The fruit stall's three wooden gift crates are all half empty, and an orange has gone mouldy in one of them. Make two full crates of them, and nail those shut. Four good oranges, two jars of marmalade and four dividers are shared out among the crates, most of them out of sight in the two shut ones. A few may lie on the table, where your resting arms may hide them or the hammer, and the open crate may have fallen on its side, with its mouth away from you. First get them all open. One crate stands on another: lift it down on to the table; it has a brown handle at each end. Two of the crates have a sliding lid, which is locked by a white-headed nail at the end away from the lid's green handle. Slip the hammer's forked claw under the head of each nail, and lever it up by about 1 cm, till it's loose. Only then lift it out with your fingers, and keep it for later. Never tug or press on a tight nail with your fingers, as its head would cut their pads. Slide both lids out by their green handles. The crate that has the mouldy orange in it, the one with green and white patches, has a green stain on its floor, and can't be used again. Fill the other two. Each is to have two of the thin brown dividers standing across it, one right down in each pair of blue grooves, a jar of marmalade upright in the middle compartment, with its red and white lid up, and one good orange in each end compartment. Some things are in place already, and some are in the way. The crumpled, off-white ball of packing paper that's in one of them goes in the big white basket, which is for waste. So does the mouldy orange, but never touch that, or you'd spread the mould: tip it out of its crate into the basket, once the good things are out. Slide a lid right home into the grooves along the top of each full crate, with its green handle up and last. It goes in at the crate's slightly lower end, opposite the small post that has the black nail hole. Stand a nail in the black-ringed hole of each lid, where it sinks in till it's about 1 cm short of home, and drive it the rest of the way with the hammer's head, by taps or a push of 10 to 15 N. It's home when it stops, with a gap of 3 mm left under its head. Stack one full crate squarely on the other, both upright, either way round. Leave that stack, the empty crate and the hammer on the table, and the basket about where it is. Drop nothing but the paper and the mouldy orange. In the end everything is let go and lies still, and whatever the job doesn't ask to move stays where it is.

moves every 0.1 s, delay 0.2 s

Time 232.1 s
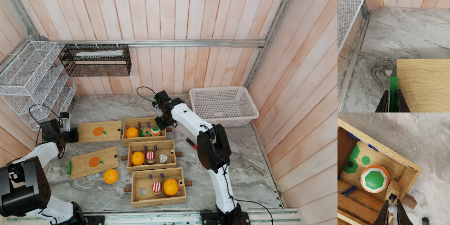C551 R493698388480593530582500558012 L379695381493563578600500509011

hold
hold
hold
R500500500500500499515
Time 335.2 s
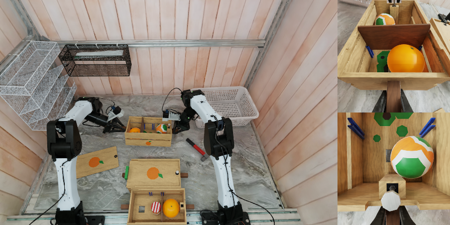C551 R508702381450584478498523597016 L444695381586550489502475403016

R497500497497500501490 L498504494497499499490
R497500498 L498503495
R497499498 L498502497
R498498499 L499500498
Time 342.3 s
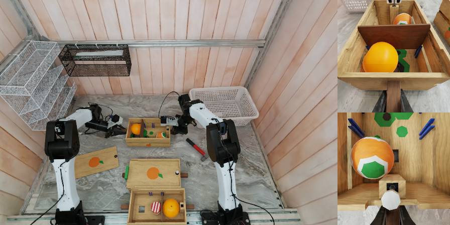C551 R507709384455589501499498600016 L443707384589546500500500400016

R498503499 L499504497
R498503499 L500503497
R498503499 L500503498
R499503499 L500502498
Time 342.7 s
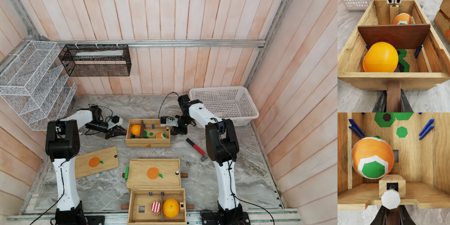C551 R507710384455589500499499600016 L442708384589545500501499400016

R499503499 L500502498
R499503499 L500502498
R499503499 L500502498
R499503499 L499502498
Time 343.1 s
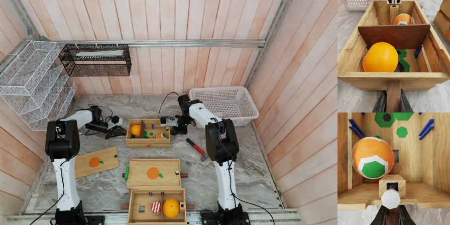C551 R507710384455589500499499600016 L442708384590544500501499400016

R499503499 L499502498
R499503499 L500502498
R499503499 L500502498
R499503499 L500502499
R499503498499500500519 L500502499499501502518
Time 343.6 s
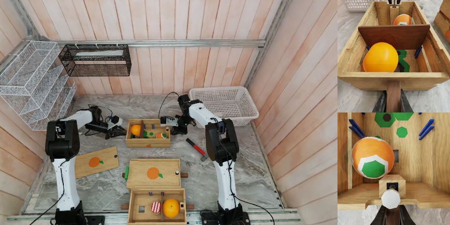C551 R507710384455589500498499600016 L442708384590544501501499400016

R499503498499500500519 L499502499499501502518
R500503499499501499515 L499502499499501502516
R510503504501504494500 L500501498
R512502506502504494500
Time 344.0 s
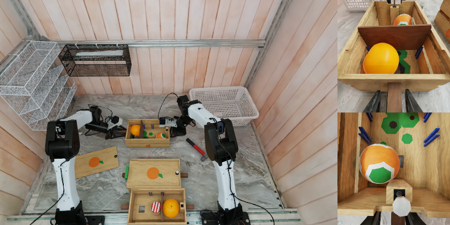C551 R504711382450587496495502600033 L442709384589545501501499400033

R511502506502504494500
R518490500499504493500 L490497496498501500500
R524478495497504492500 L479495493497502500500
R525456493498503493508 L470490495497500500500
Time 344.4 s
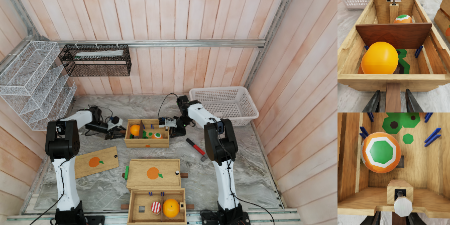C551 R504711382451587496495502600033 L442709383589546499500498400033

R523436492499503494508 L466487496496499500500
R521420488502502496505 L477474494497500501508
R519410483506502497500 L489463491497501502508
R521416468506502497500 L501451480498502505500
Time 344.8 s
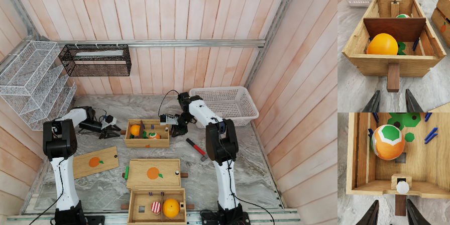C551 R507699381453588493497507600041 L432706384589546500502497400037

R523425456506502497500 L505440473499502507500
R526444444505502496500 L508431463502502508500
R528461436503502496500 L512433454501502507500
R529482433503503496500 L514446446498501507500
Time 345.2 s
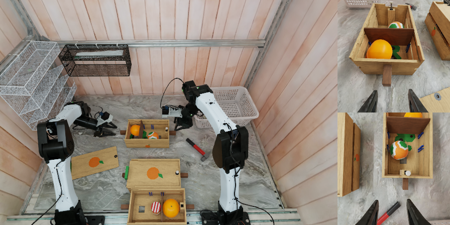C551 R511676370452588498497500600041 L432693379586551498500497400041

R526495434504502496500 L514456444497500507500
R523513439506502497500 L514465442497499507500
R520523449508502498500 L514469441499498507500
R517538461509503498500 L514479440500497507500
